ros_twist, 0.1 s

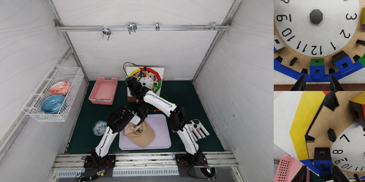R 507 75 251, 92 4 -38, -17 -85 -50, 42. L 458 -7 116, 100 -6 -2, -6 -100 -2, 35. Camera -121 64 881, 64 -1 -77, -2 -100 0

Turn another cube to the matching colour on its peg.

right_twist: {linear: {x: 0.022, y: -0.002, z: -0.001}, angular: {x: 0.04, y: -0.02, z: -0.05}}
right_gripper: {position: 0.043}
left_twist: {linear: {x: 0.000, y: 0.000, z: 0.000}, angular: {x: 0.00, y: 0.00, z: 0.00}}
left_gripper: {position: 0.035}
